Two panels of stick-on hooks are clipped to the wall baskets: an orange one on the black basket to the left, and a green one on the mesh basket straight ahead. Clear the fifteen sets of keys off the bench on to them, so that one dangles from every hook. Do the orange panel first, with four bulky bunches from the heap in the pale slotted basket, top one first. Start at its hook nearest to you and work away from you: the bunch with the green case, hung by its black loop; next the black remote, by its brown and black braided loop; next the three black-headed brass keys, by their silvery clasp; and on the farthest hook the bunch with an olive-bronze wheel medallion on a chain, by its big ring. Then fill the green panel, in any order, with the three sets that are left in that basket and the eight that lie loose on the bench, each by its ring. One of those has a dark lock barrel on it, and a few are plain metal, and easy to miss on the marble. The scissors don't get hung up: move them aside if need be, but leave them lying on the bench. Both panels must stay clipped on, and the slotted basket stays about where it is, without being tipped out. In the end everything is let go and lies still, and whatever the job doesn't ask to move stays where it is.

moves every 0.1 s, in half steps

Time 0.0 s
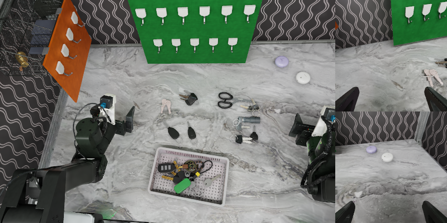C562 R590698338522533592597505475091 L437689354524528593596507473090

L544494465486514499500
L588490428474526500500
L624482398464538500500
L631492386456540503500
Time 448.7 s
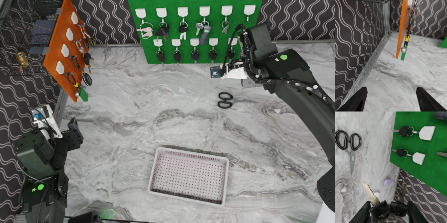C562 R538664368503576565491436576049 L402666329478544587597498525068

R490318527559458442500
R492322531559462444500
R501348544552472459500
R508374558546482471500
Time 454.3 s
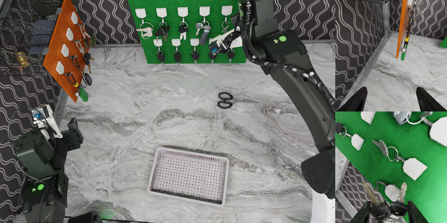C562 R536642390504549587454424545049 L402666329478544587597498525068

R499544512490500497500
R499544510490500497500
R499544510490500497500
R499544510492500497500
R499544510490500497500
R499544510490500497500
R499544510490500497500
R499544508490500497500
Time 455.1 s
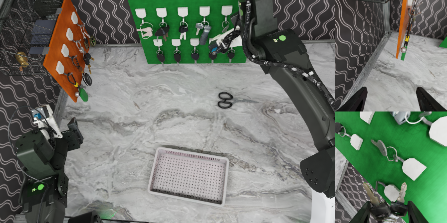C562 R536642391504549587454424545049 L402666329478544587597498525068

R499544508490500497500
R500542508492500497500
R500532506494500498500
R500530504494500498500
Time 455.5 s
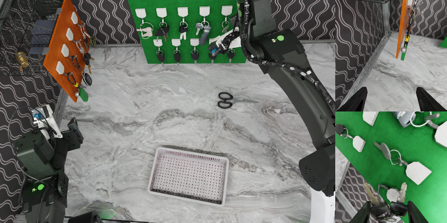C562 R536644391505550586454425547049 L402666329478544587597498525068

R500528504494500498500
R500530504494500498500
R500530504494500498500
R500530504494500498500
R500530504494500498500
R500530504494500498500
R500528504494500498500
R498528504
R498522504
R498516502
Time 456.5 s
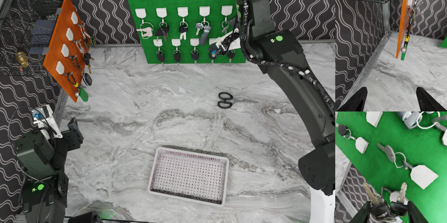C562 R536646391505552585453426548049 L402666329478544587597498525068

R498512500
R498512500
R498512500
R498512500
R498512500
R498510500
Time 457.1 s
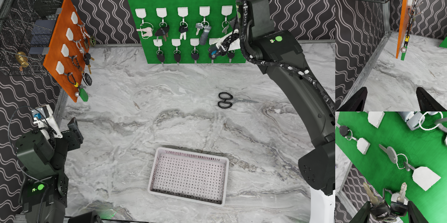C562 R536646391505552585453426548049 L402666329478544587597498525068

R498506502
R498504502
hold
hold
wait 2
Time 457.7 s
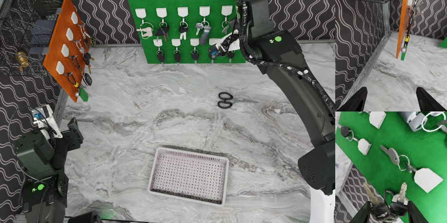C562 R536647391505553585453426549049 L402666329478544587597498525068

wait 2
R498496500
hold
R498502502
R496506506
R495510510
R495510510
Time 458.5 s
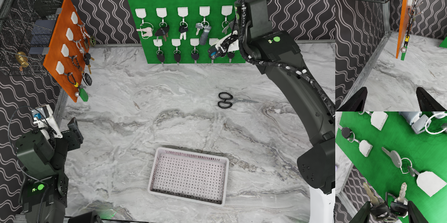C562 R536649392506554584453427549049 L402666329478544587597498525068

R493510510
R493504510
R493502512
R493504512
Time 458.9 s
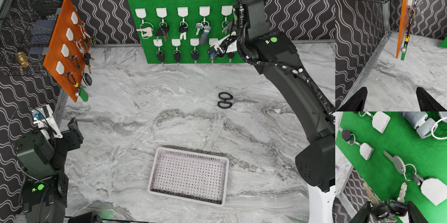C562 R536651393506554584452427550049 L402666329478544587597498525068

R493506512
R493504512
R493502512
R493498510
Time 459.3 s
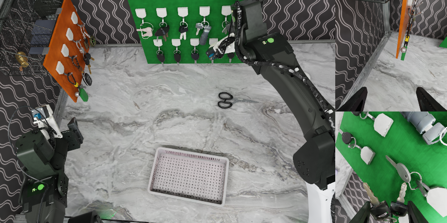C562 R535654395506554584452428550049 L402666329478544587597498525068

R495500510
R497500510
R497504510
R499510510
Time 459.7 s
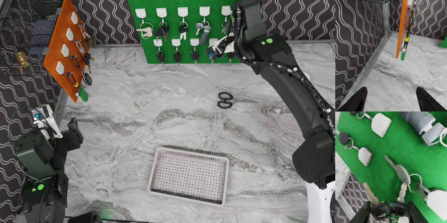C562 R535654396505553585453427549049 L402666329478544587597498525068

R499512508
R498508506
R498504504
hold
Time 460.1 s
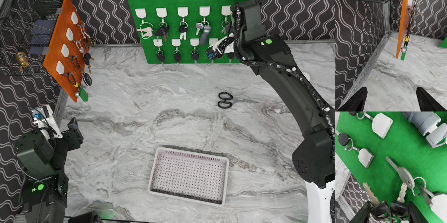C562 R535655396506553585453427549049 L402666329478544587597498525068

hold
hold
R498502502502498500514
R498500502500498500512
R500500500500500500507
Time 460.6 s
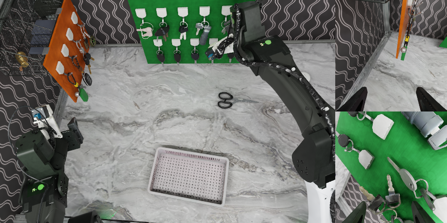C562 R535656397505553585453426549061 L402666329478544587597498525068

R500496500
R500494500
R500496500
R500496500
R500496500
R500494500
R500496500
R500494500
R500496500
R500496500
R500494500
R500494500
R500496500
R500496500
R500496500
R500494500
R500494500
R500496500
R500494500
R500494500
R500494500
R500494500
R500496500
R500494500
R500494500
R500494500
R500494500
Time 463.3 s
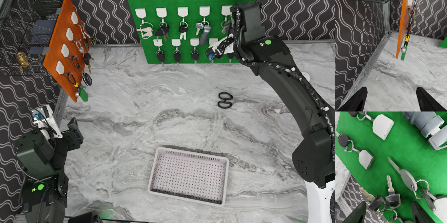C562 R535656397505553585453426549061 L402666329478544587597498525068

R500494500
R500496500
R498484472
R497470446
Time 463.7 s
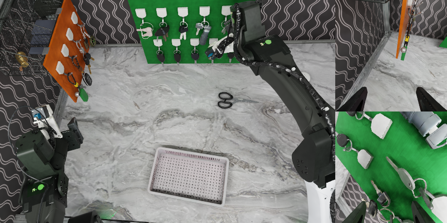C562 R535657396505554584453427549061 L402666329478544587597498525068

R499472446
R502444430
R501422418508500503500
R508426401508500501500
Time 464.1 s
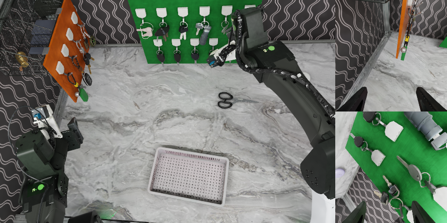C562 R535655388505555583452428551061 L402666329478544587597498525068

R514430397508502501500
R520444403508502501500
R519456417506502502500
R518466431506502502500
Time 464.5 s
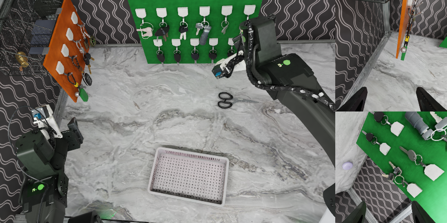C562 R538649374505555584452428550061 L402666329478544587597498525068

R509472453506502502500
R507476457
R505476460
R507476457
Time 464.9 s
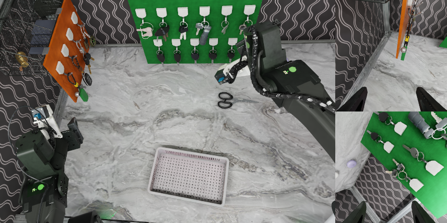C562 R539648370505555583452428550061 L402666329478544587597498525068

R507472459506502502500
R508472461506502502500
R508476463
R508480463
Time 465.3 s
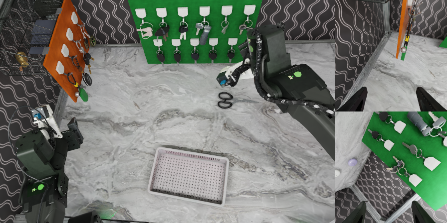C562 R540646367505554584453427550061 L402666329478544587597498525068

R506482464
R504484468
R504486472
R504486476
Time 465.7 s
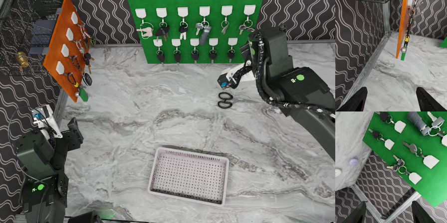C562 R540646365505553584453427549061 L402666329478544587597498525068

R503488478
R503486480
R503486480
R503486480
R503486480
R503486480
R503488482
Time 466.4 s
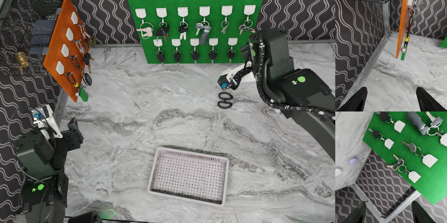C562 R541645364505553585453426549061 L402666329478544587597498525068

R503492488
R504502494
R502508498
R500510498
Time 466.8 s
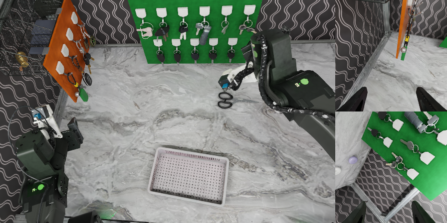C562 R541643363505552585453426548061 L402666329478544587597498525068

R500506498
R500506498
R500508498
R500508498
R500508498
R500506498
R500506498
R500504498
R500504498
R500504498
R500504498
R500504498
R500504498
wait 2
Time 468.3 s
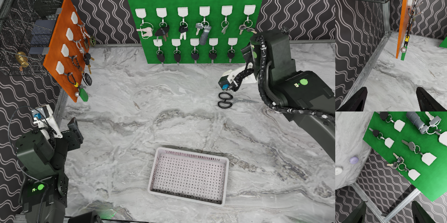C562 R541644362506552585453426549061 L402666329478544587597498525068

hold
hold
hold
hold
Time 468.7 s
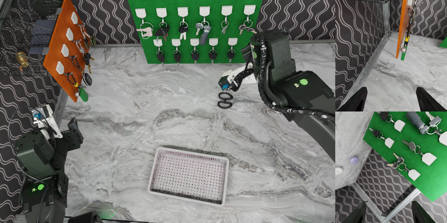C562 R541644362506552585453426549061 L402666329478544587597498525068

hold
hold
hold
hold
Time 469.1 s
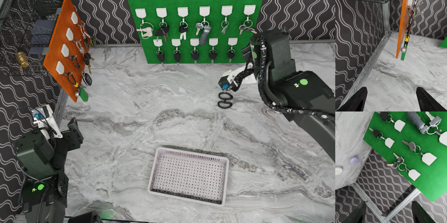C562 R541644362506552585453426549061 L402666329478544587597498525068

done
